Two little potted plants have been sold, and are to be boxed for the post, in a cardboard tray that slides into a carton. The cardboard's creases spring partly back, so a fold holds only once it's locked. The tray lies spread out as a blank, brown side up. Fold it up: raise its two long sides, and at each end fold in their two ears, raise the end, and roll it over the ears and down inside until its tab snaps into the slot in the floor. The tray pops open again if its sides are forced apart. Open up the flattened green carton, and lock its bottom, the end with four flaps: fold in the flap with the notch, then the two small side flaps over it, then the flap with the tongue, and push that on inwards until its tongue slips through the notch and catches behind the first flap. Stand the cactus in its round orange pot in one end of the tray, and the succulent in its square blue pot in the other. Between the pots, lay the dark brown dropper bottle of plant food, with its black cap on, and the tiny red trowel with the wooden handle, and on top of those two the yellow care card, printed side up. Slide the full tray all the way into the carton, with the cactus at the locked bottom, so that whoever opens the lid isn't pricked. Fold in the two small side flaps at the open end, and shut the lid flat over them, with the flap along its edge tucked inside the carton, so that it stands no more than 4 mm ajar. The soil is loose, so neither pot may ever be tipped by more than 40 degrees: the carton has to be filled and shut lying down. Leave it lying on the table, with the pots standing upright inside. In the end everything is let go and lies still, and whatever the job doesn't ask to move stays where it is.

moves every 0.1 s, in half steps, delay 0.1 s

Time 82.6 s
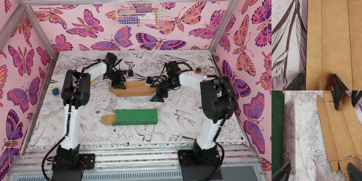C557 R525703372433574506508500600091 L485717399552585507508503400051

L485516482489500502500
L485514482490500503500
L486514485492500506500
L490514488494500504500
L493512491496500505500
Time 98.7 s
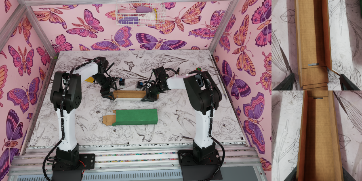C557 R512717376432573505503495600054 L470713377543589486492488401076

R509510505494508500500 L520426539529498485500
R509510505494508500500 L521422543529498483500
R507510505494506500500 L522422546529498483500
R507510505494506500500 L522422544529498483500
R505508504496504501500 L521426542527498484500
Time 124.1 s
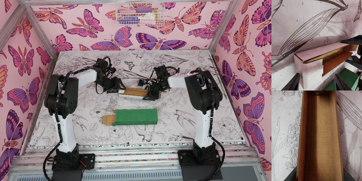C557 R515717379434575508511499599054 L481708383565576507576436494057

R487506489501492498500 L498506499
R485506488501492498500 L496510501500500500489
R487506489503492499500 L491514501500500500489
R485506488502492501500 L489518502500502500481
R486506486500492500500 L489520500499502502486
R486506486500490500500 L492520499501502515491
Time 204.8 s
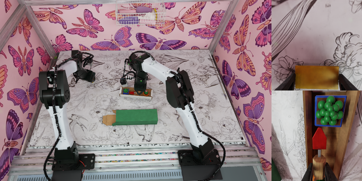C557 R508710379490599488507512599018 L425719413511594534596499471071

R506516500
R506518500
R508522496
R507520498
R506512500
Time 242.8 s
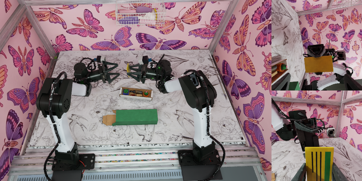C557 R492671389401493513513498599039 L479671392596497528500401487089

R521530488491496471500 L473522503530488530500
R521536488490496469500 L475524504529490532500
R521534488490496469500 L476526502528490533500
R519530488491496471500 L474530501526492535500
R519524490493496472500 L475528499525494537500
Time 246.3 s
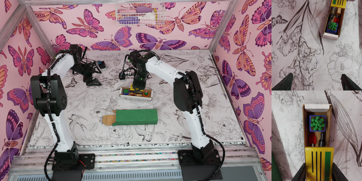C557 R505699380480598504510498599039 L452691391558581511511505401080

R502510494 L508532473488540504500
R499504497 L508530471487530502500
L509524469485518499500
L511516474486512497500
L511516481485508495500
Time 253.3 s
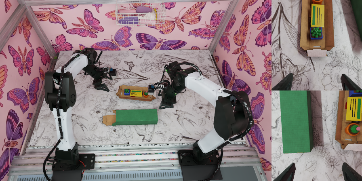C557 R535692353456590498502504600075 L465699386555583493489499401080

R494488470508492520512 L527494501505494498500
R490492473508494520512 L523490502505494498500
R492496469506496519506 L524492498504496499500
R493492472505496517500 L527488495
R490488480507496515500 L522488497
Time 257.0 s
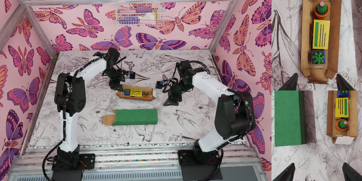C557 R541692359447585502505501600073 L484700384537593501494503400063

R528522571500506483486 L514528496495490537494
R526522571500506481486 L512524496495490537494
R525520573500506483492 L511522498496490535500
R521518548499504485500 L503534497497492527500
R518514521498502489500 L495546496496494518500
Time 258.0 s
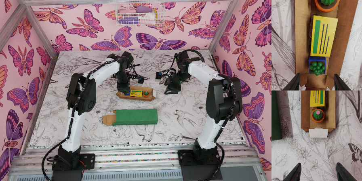C557 R545696375456589505510499599056 L488707384515599502499502400056

R506506502 L502538501
R503504499 L502542501
L502544501
L502542501
L500536500
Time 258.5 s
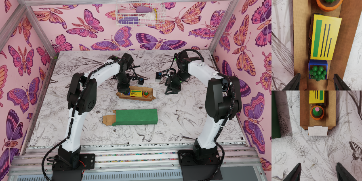C557 R546696376458590504511500599056 L488710384515599502499503400056

L501530498
L500526500
L501526498
L499526497496500505500
L499522497
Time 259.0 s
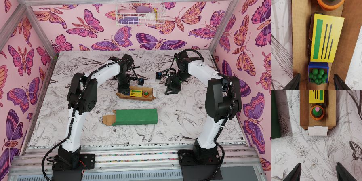C557 R546696376458591504511500599056 L488711384515599503499503400056

L501514498
hold
L504496501
L504496501
L504496501
L501496503
L501496503
L501496503
L501496503
hold
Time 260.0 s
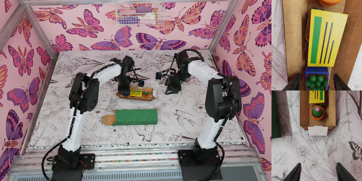C557 R546696376458591504511500599056 L488715384513599501499501400056

hold
hold
hold
hold
L499500497500500500471
L499500497500500500471
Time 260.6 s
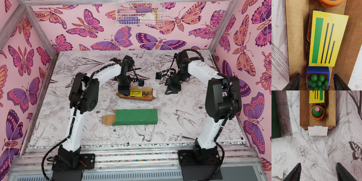C557 R546696376458591504511500599056 L488714384513599501499501400056

L498500499500500500485
L498500499500500500493
L500500500500500500493
L501500498500500500493
L500500500
hold
L498486499
L496472499
L496460499
L497446501
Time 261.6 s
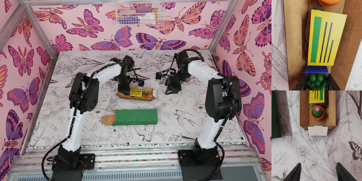C557 R546696376458591504511500599056 L488714383513599500499500400034

L494422500
L490402499503502499490
L489412496
L460424486503504499504
L434444472
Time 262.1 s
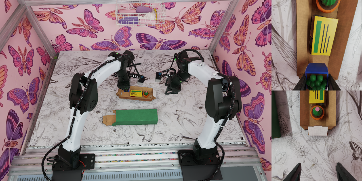C557 R546696376458591504511500599056 L488705384513599500499500400034

L434456470
L425464478503504497500
L424472481506506496490
L438480482506506496504
L437478486508508494500
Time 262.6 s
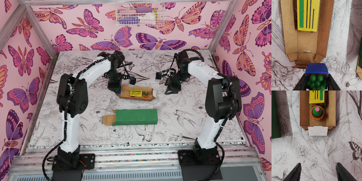C557 R546696376458590504511500599056 L476701378511599497498497400034

L434476487511508493500
L443478486508508494500
R478504503500500494500 L437476486508508494490
R456510505498500487500 L434478487510508495490
R455512507499500485500 L445482482508508494504
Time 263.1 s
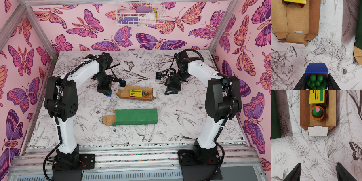C557 R545697375458591504510501599056 L461700373511599497496498400034

R446516515497504478500 L444502484508508494500
R448522520497508473500 L446520489508508494500
R463520521498510476500 L461520490506508496490
R460522516496510475500 L478536501508508494490
R460522516497510473500 L496548511511508493504
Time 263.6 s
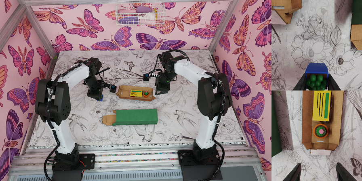C557 R532698375466594502506501600056 L450705368510599496494496400034

R465520520499510474500 L501546509510506495500
R453524513497508471500 L502532511508504494490
R454524511497510471500 L504520514506504494490
R466520513499510474500 L503516510504502495504
R486532510499510480500 L503518503
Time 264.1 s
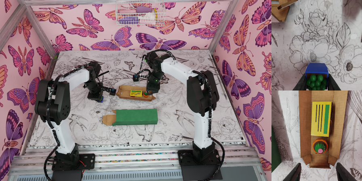C557 R521700377478597501507501600056 L449711370511599500492501400034

R506542506499510485500 L503520499499502496490
R509548510500508489500 L501522496
R510552508500506489500 L501522496499502497504
R507552511501506492500 L501518496
R507542511501504492500 L501514498499502497490
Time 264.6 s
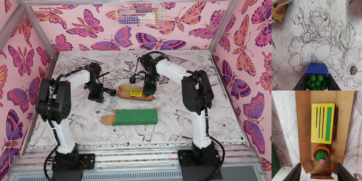C557 R519705377482598500509502600056 L449714370511599501491502400034

R504538512503504492500 L501510498
R504536512503504492500 L499510496497502497504
R505538510502504494500 L499508496
R503542510500504494500 L499508496497502497490
R503542510500504494500 L501506496
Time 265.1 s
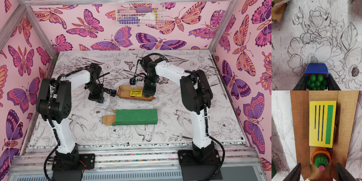C557 R519708377482598500509502600056 L449715370511599501491502400034

R503534510500504494500 L501504496499500497504
R504528508500504494500 L501504496
R506524506502504494500 L501504496499500497490
R506522506502504494500 L501504496
R506522506500504494500 L501504496498500499504
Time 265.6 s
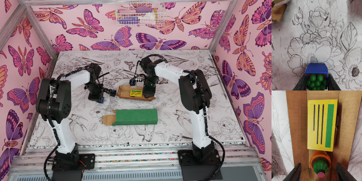C557 R519710377482598500509502600056 L449715370513599500490502400034

R504516508502504494500 L501504496
R504516508502504494500 L499504496500500500490
R502510507 L499504497
R501504504 L499504497499500502504
L499504497
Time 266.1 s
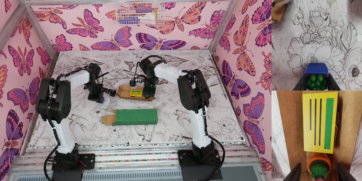C557 R520713378485599501511501599056 L449715370513599501491502400034

L499504497499500502490
L499504497
L499504497499500502504
R494500500500498500494 L499502497499500502514
R490500499500498500494 L499502497499500502507
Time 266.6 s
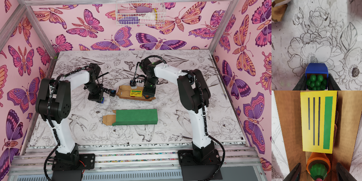C557 R520713378485599501512501599055 L449715370513599501491502400035

R490498499 L498500499499500502515
R493496502 L500490506502500501509
R497494503500500500478 L499488508502500501507
R499494504500502500478 L499488508
R499496502500502500488 L499488508
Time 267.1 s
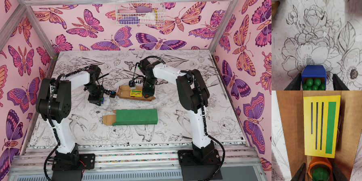C557 R519713378486599501511501599038 L449716369513599499491500400052

R500496500500500500493 L500490506
R502496501500500500493 L499492502
R500496500500500500493 L498496499
L498472499
L498448499
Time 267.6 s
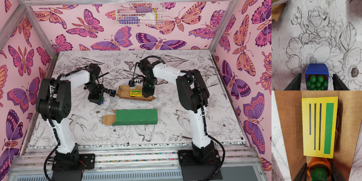C557 R519713378485599501511501599036 L449715370513599499491500400052

R502484501 L498426499
R503470499 L499414497
R503458499 L498432493
R503450497 L497456490
R507430498 L496482486
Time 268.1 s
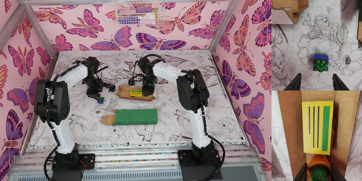C557 R518710379486599501511501599036 L449704371513599500491501400052

R511410500 L497490490
R511420500 L499490496
R538436507 L499490497
R565452515 L500490500
R560462515 L500492500
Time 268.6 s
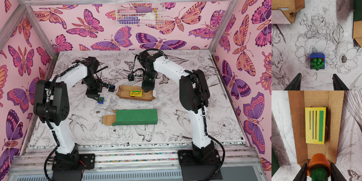C557 R518701380486599501511501599036 L449704370513599498491499400052

R567464526 L501496498
R566466528505494504490
R548468521505492504490
R554470526506494506490 L524502511500500500500
R562472529504494506490 L548500526503500499500
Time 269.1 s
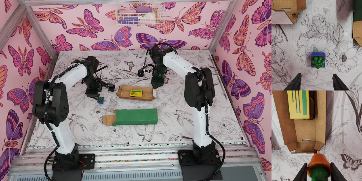C557 R533700386488599500514502599036 L449702370513599500490501400052

R550474520504494506490 L547500528
R557476525504494506490 L556504539
R561482526502492505490 L558512540497494497500
R546484521501492504490 L547516534496494499500
R553490525501492504490 L552514531497494497500
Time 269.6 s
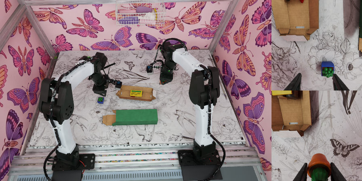C557 R545697392487599502514499599036 L460700376514599503488505401052

R560504523497494503490 L558512533496494499500
R548510513495494502490 L548512532496494499500
R545530512495494502490 L557516535497496497500
R541546510496494505490 L560518534494496498500
R526570509496492505490 L571518545497496497500
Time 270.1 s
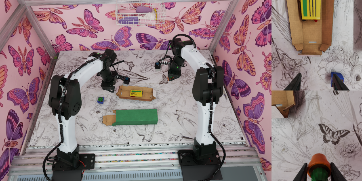C557 R555697397487599503515499599036 L469699381515599505489506401052

R511586504496494505490 L573522541
R504578501497494503490 L554524528494496498500
R497552501501496504490 L541530523494494500500
R499528504502496505490 L532532522494494500500
R499516502502496505490 L531534522494496498500
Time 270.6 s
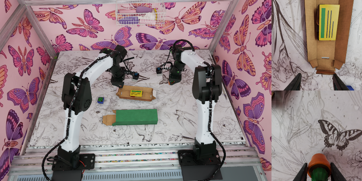C557 R558709398487599501513501599036 L482699389517598506489508401052

R498512499 L527534518
R498514495 L524534515
R499514491 L522532514
R499520491 L517528510
R500524489496498505490 L511526506
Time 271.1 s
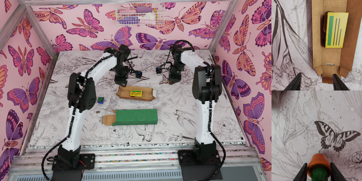C557 R558710399487599503512499599036 L486701392517598506490508401052

R499528491496498505490 L508526503
R500530489496498505490 L507524505
R499526491496498505490 L507524505
R499522491496498505490 L507524505
R499518491496498505490 L507522505
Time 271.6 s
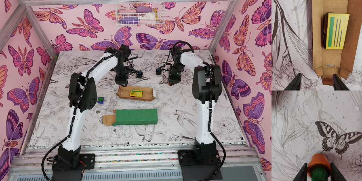C557 R558712399487599503512499599036 L487702392517598506490507401052

R497516490496498505490 L505514504
R498516489496498505490 L505504504
R498514489496498505490 L505496504
R499512491 L505496504
R501504496 L503496503
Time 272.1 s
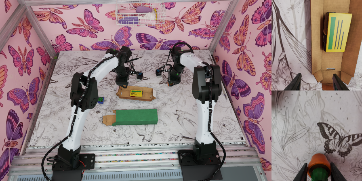C557 R558713398486599502512500599036 L487704392517598504491505401052

hold
hold
hold
hold
hold
R500500500499500497514 L502512501499500497500
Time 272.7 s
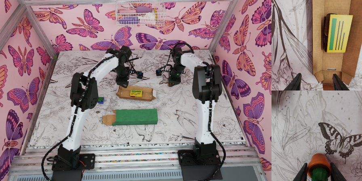C557 R558714398485599502511500599036 L488704392518598504491506401052

R500500500499500497506 L504524499494500492500
R500498500499500497516 L506534500491500488500
R500498500499500497509 L504546495488500487500
R502498501501500498507 L503554492485502488500
L498556493483500488500
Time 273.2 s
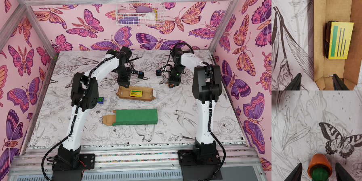C557 R558714398485599501511500599053 L490706393523597503490506401052

R502472501 L495548496488500492500
R502446501 L494542494491502495500
R501424503 L492538493494502498500
R502410501 L492538493
R483422477502500513500 L488542492
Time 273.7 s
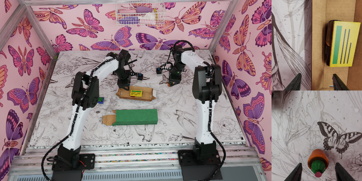C557 R558709399485599501511501599053 L491713393528596498491501400052

R463436455503500527500 L486542493
R443448439505500540506 L487534495
R430452441510500548506 L488524498
R419460454515502552514 L489518496
R412466460517502553511 L487518493
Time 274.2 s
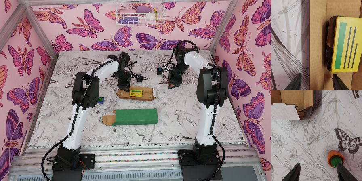C557 R553703388471596498511505599061 L491716392528596498491501400052

R411472468517500553517 L488518492495502502500
R420472476519500549511 L490514492495502502500
R431470486518502545506 L493510495
R448466498518502534500 L496504494
R453464502517502529511 L496504494
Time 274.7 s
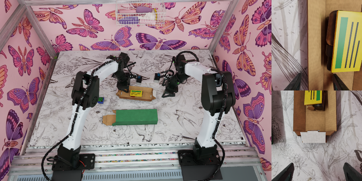C557 R542705378449586500511506599080 L490718392528596497491500400052

R456464499516500527511 L496504494
R460468492513500524506 L496504494
R462468493511500523500 L496504494
R466468494512500521500 L496504494
R468470495512500521500 L496504494
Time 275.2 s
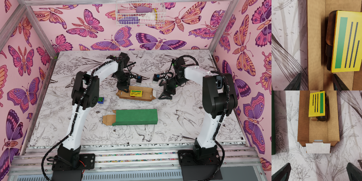C557 R538705377442581503511504599090 L490718392528596497490500400052

R469470493512500521500 L498504495
R470470496512500521500 L497504497
R473468499511500517500 L497504497
R478466503510498514500 L497504497
R480466503510498512500 L497504497
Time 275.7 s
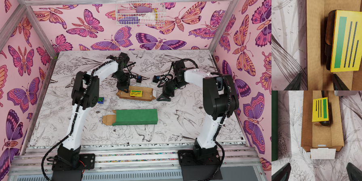C557 R535705375437577505512504599090 L490718392528596497490499400052

R482468502509498510500 L498504499
R484468503509498510500 L498504499
R485468501509500510500
R487472502507500509500
R491484501504500506500
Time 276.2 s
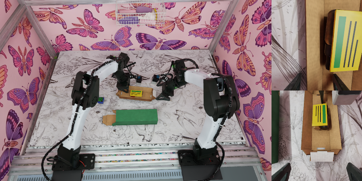C557 R534703375435576506511501599090 L489718392528596496490499400052

R496496501
R501504498
R501504498
R501506498
R503504499
R503504499
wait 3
L500500500
L501496503
L501494504500500500489
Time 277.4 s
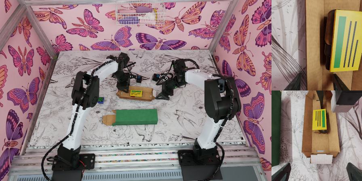C557 R533701375433573508511500599090 L489718392528596496490499400052

L502492507501500498489
L501494509504500499487
L502496513509500499493
L502500513511500500493
L500504511511500500500
